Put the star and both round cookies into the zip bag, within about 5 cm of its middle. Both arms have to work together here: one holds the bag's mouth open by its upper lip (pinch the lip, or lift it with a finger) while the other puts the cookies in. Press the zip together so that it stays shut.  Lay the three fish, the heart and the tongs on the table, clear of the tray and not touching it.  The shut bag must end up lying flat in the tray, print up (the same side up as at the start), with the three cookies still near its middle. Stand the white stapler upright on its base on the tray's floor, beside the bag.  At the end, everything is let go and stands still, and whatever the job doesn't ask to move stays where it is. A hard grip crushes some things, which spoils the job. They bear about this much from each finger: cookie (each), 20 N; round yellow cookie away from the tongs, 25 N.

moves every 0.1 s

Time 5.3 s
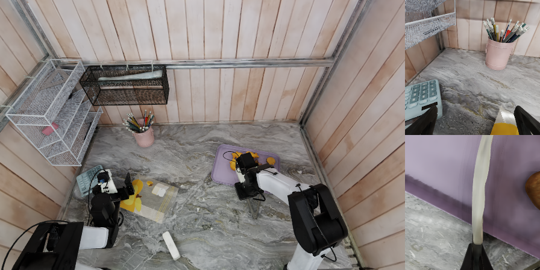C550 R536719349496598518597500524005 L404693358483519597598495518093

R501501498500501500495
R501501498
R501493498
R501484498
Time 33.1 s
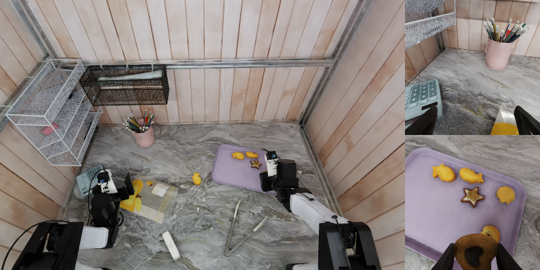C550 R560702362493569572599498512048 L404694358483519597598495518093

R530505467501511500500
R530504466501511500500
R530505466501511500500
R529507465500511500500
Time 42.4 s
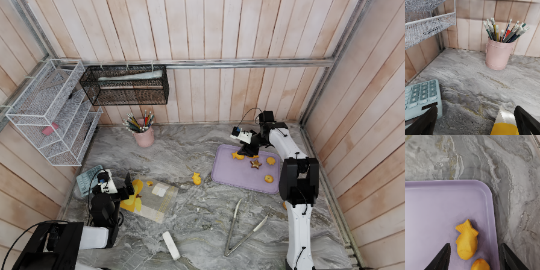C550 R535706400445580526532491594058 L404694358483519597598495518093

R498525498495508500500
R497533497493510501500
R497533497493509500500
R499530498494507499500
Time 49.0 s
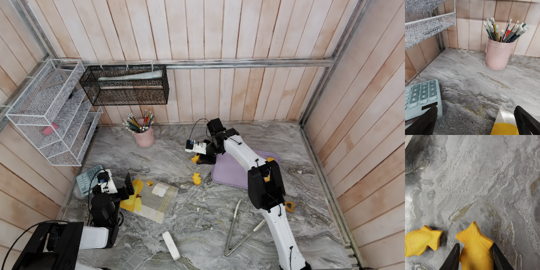C550 R485710387441580509507494600036 L404694358483519597598495518093

R501526496494500498500
R501526497494500498500
R501521497495500499500
R501518497496500499500
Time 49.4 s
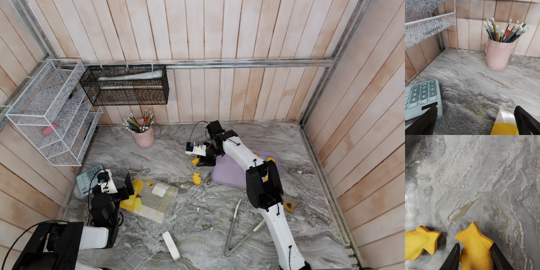C550 R486714387442581507507497600036 L404694358483519597598495518093

R501518497496500499500
R502520496495500499500
R502522496495500499500
R502520496495500499510
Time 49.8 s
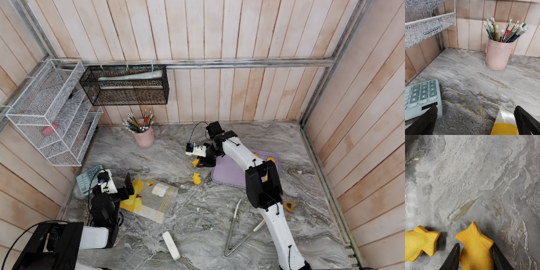C550 R486716386442581506507498600036 L404694358483519597598495518093

R501516497496500499510
R501514497496500499507
R501513497497500499500
R501513497497500499500
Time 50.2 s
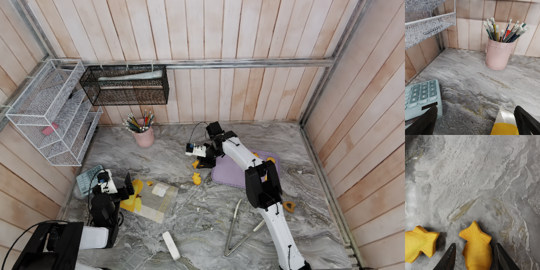C550 R486717387442581506507498600045 L404694358483519597598495518093

R501514497496500499500
R501513497497500499500
R501509497
R501503498
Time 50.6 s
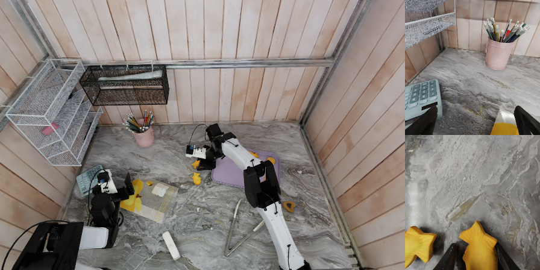C550 R486720386443582503507501600045 L404694358483519597598495518093

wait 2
R500489501502500502500
R499478502504500502500
R506465506506506504532
R512452509508511505532
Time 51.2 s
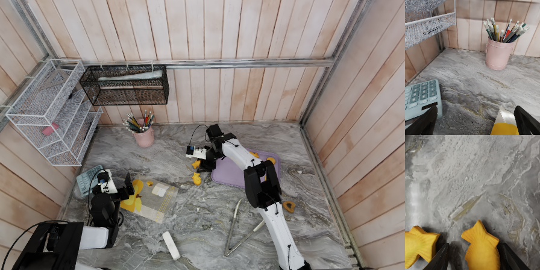C550 R487720384443582503508502600068 L404694358483519597598495518093

R521451513509518505517
R525453522511524505500
R532464526510528505500
R534475526508529504500
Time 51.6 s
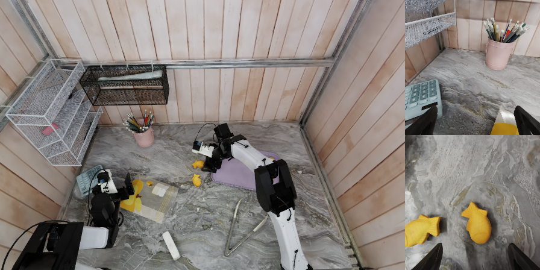C550 R494712385443580517528500596077 L404694358483519597598495518093

R533479525507530504500
R532478525508530503500
R532474525509530504500
R533471526509530504500
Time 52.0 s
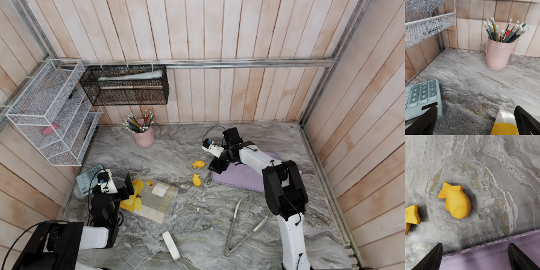C550 R503714386449581528550501587077 L404694358483519597598495518093

R535471527509531504500
R536472526509531503500
R536474524509531503500
R537474523508531503500
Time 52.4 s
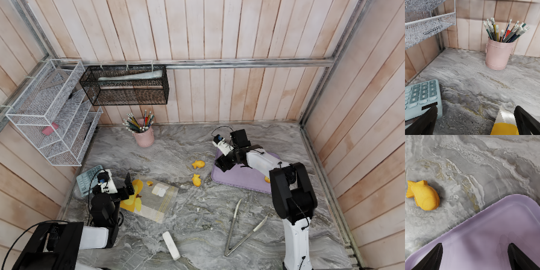C550 R515713390459580543574501567077 L404694358483519597598495518093

R537473523509531503500
R539473523509531503500
R539473521509531503500
R539473521508531503500
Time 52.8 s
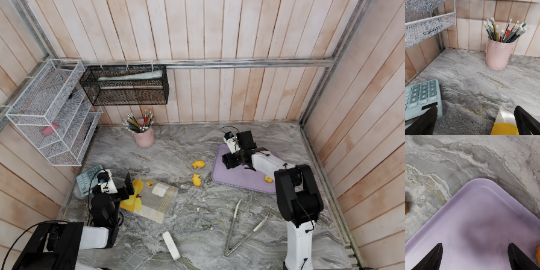C550 R525712392472580553590502544077 L404694358483519597598495518093

R540473520508531503500
R541473520508531502500
R542475518508532502500
R541475517508531502500
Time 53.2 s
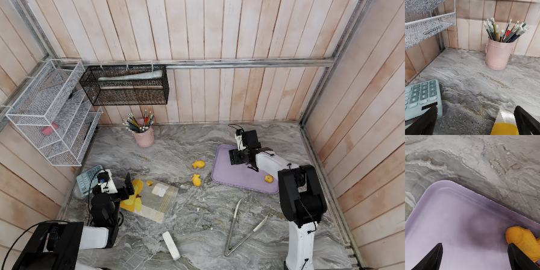C550 R535712395486580558598503519077 L404694358483519597598495518093

R531475515508524501500
R529475514509521501500
R526475513508519500500
R526475513508519500500
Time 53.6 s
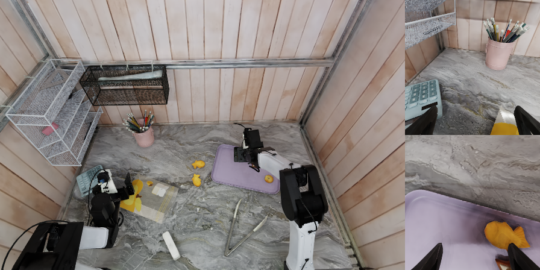C550 R541712396495580560600504502077 L404694358483519597598495518093

R523475513508516500500
R521474512508514500500
R519475512508513500500
R518474513507512499500
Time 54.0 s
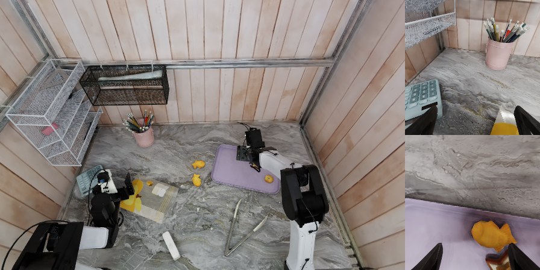C550 R546712397502580560599505490077 L404694358483519597598495518093

R518474513507512499500
R518474513507512499500
R517477512507511499500
R514479511507508499500
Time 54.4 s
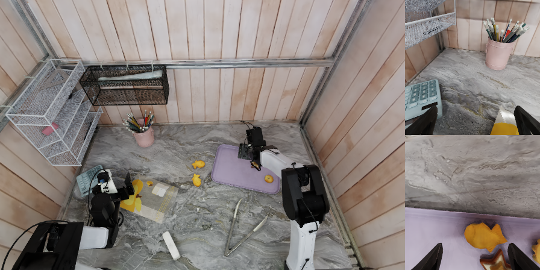C550 R548710397506580560598505483077 L404694358483519597598495518093

R511479511507506499500
R509479511507505498500
R509479511507504498500
R508479511507504498500
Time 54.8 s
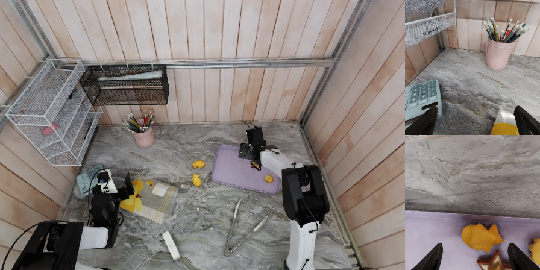C550 R550710398508579560598505481077 L404694358483519597598495518093

R507481510506503499500
R505483508505503499500
R503486506504502500500
R500490504503501500500
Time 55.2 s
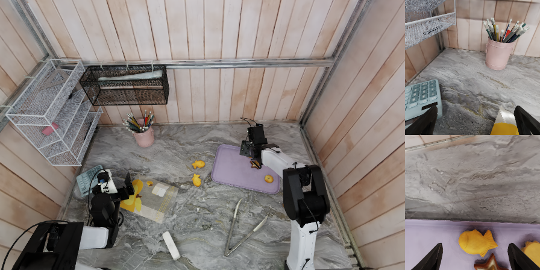C550 R551707400511577563597504478077 L404694358483519597598495518093

R499493502
R499497501
hold
hold
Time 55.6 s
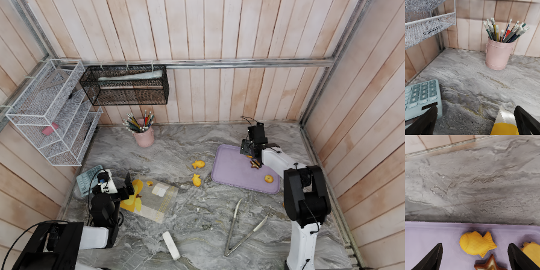C550 R552705400511576564597505477077 L404694358483519597598495518093

hold
R499509499498500500500
R499517498497502500500
R500527497494503500500
R501538496492504499500
R502543495491504499500
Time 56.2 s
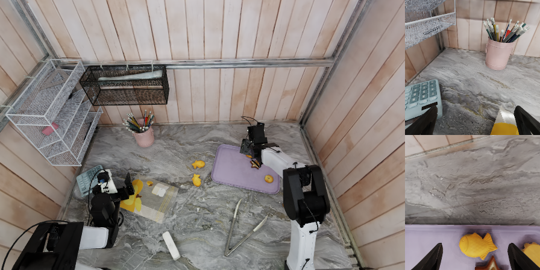C550 R552707401513576563596505474077 L404694358483519597598495518093

R502546493490503498500
R502541492490502498500
R501536492491501498500
R500530493493500499495
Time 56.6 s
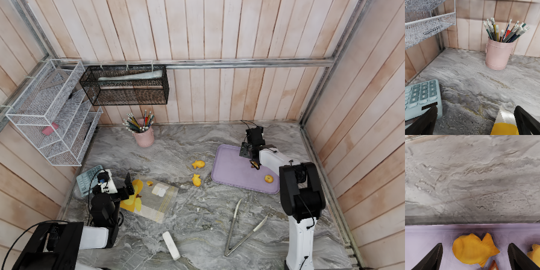C550 R553713400514579560596504472076 L404694358483519597598495518093

R500526493493500499495
R500524493494500499494
R500524493494500499494
R500524493494500499494
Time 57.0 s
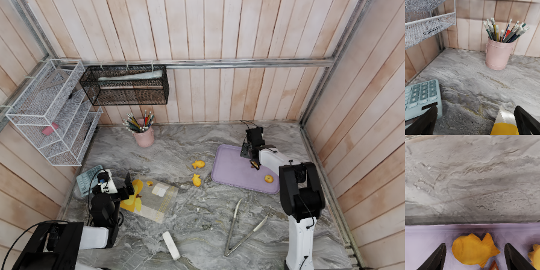C550 R553714400515579559596504472068 L404694358483519597598495518093

R500524493494500499494
R500521493494500499494
R500514495496500499495
R500507496
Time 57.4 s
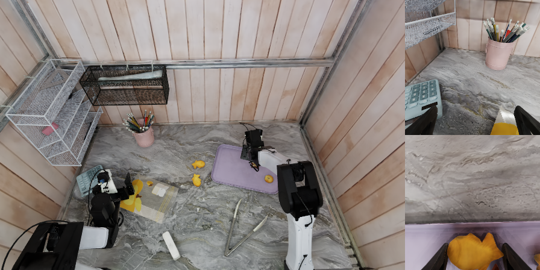C550 R553718400515581557596502471062 L404694358483519597598495518093

R500507496
R500507496
R499498497499499500500
R499489498501499500500
R499476500504499501500
R498463502507499501500
R498457503508499501500
R498452504509499501500
R498456505509499501500
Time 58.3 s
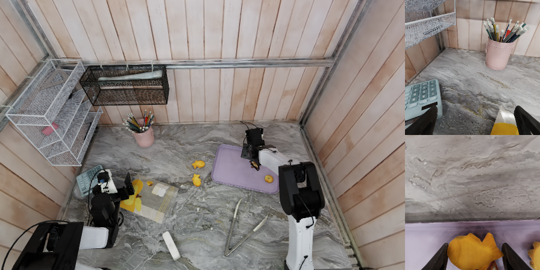C550 R553714399515580558596503471062 L404694358483519597598495518093

R498463505509499501500
R498469505507499501500
R498471504507499501500
R498472504507499501500
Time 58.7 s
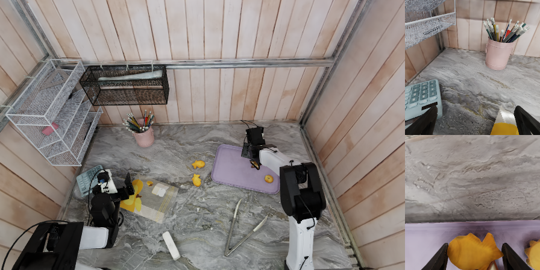C550 R553713399515580559596503471062 L404694358483519597598495518093

R498471505507499501500
R498474504507499501500
R498482503505499501500
R499493502
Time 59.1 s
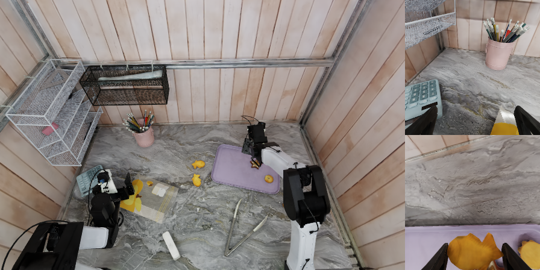C550 R552704401514576564596506472062 L404694358483519597598495518093

R499503500
R499506499
R499505500
R499503501
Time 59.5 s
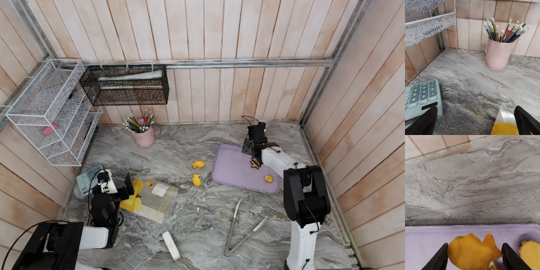C550 R552705400514576564596506472062 L404694358483519597598495518093

R499503501
R499503501
R499503500
R499503500
R500504500
R500503500
R509503497499502500500
R519503493499505500500
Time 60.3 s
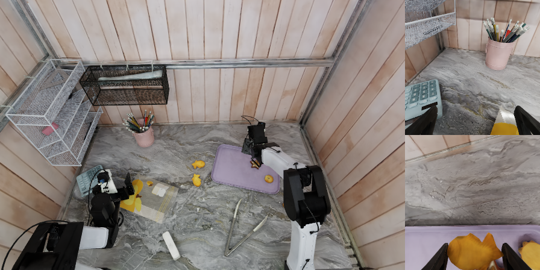C550 R552705400514575564596506472062 L404694358483519597598495518093

R533502488500508500500
R543499485500510500500
R545490487502511500500
R545480490505512500500
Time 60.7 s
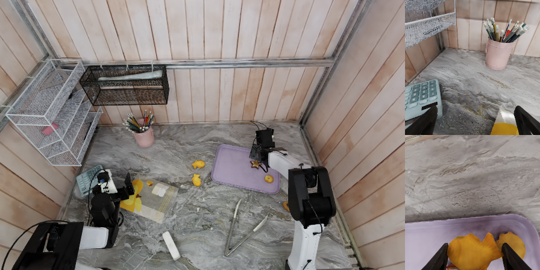C550 R564710395519578559593504465062 L404694358483519597598495518093

R544478490507512500500
R546481488506512500500
R547484486505513500500
R550485486505513500500
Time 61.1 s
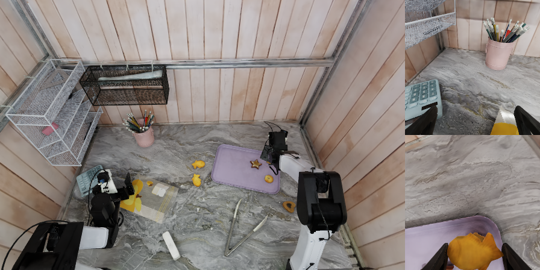C550 R576708391525577559590505456062 L404694358483519597598495518093

R548484486505513499500
R547486485504513499500
R546488485504513499500
R543489486503512499500
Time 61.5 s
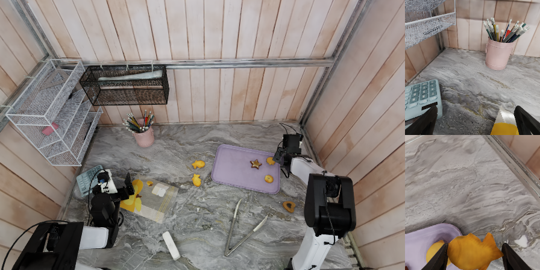C550 R590708386531577556584505446062 L404694358483519597598495518093

R536500486501510500500
R528506488499508500500
R519509490498506500500
R512514492497504500500
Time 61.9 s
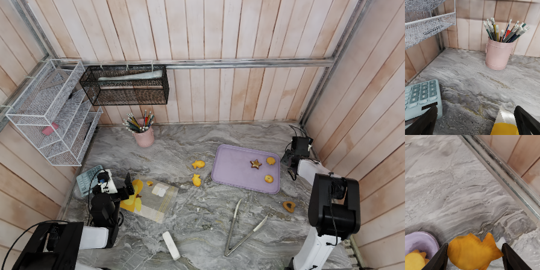C550 R597709383534577554580505441062 L404694358483519597598495518093

R507518493496503501500
R506522493494503501500
R505522492494503501500
R505518493495503501500
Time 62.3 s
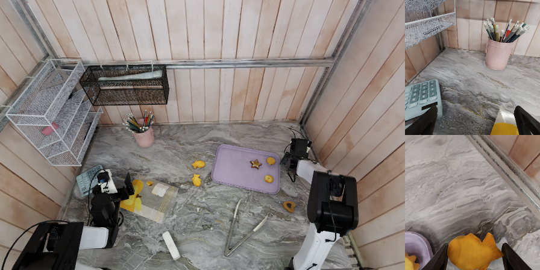C550 R598714383534579550580503440062 L404694358483519597598495518093

R506511494497503500500
R506510494497503500500
R506511494497503500500
R506514494496503500500
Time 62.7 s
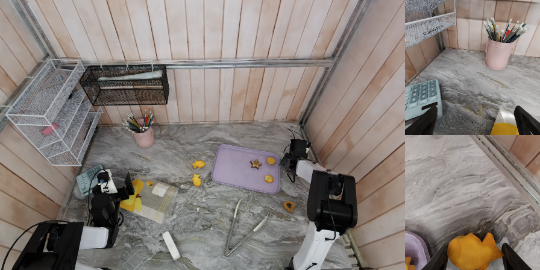C550 R597716382534580549580503440062 L404694358483519597598495518093

R506514493496503500500
R506510494497503500510
R506506495498503500510
R506506495498503500507
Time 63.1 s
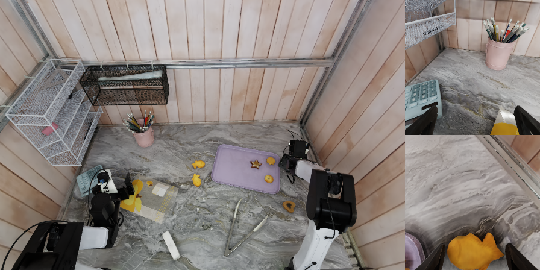C550 R597718382534581548580502440071 L404694358483519597598495518093

R506505495498503500500
R506505495498503500500
R506506495498503500500
R505505495498503500500
R504504496
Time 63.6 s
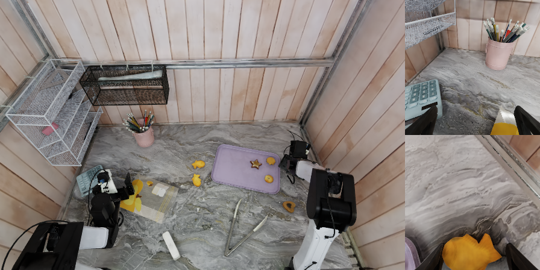C550 R598719381534582547579502439071 L404694358483519597598495518093

R503501497
R502501498
R501500498
hold
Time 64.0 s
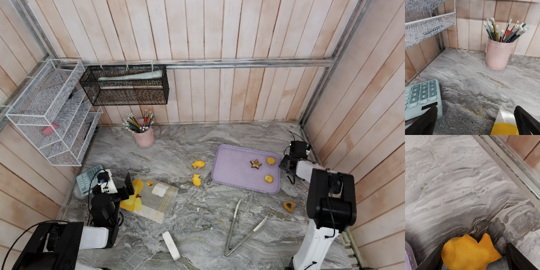C550 R599720381535582546579501438071 L404694358483519597598495518093

hold
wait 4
R500489503503500499500
R501479505505499499500
R493464503509497498492
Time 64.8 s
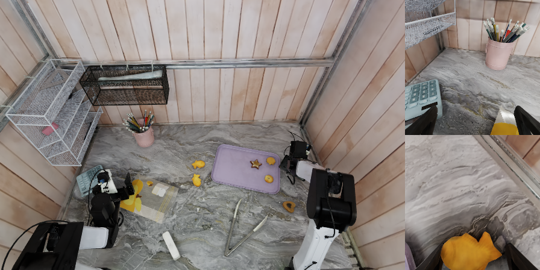C550 R599719380535582545578501438070 L404694358483519597598495518093

R485449501512495498492
R473452493511492499484
R463465488509490499484
R455483482504488500489
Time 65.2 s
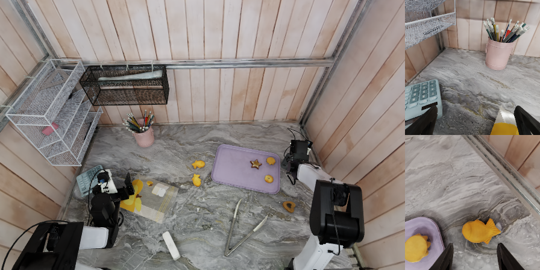C550 R593708377534577554581505442050 L404694358483519597598495518093

R466494486502490501500
R469492487503491501500
R467489487504490501500
R459487482504488501500
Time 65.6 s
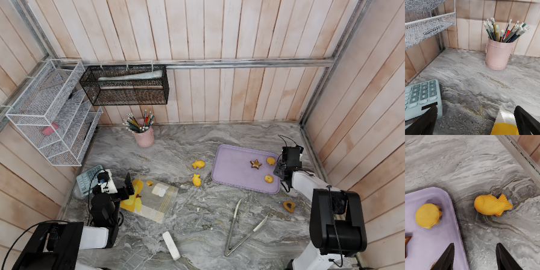C550 R583709371529579554586504449049 L404694358483519597598495518093

R466487490505490501500
R467487490504490501500
R466490487504490502500
R459491480503489502500
